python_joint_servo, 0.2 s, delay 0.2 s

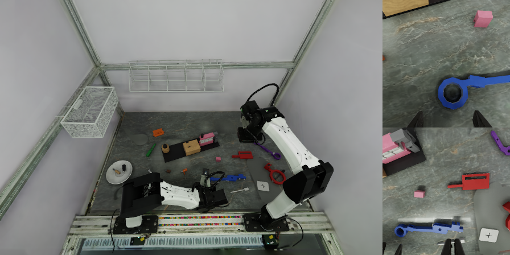R joints 17 95 98 -81 4 17, 326 -223 230, 23 -1 -97, -2 -100 1, 4. L joints -80 104 55 -22 -43 -66, 171 -26 55, 71 -12 -69, -12 -99 5, 52. Camera -114 58 871, 64 -2 -77, -2 -100 1
right.servo_j([0.297, 1.651, 1.718, -1.413, 0.075, 0.296])
right.gripper.move(0.004)
left.servo_j([-1.400, 1.808, 0.966, -0.383, -0.759, -1.149])
left.gripper.move(0.052)

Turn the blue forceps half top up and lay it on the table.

left.servo_j([-1.402, 1.821, 0.953, -0.342, -0.730, -1.140])
left.gripper.move(0.053)
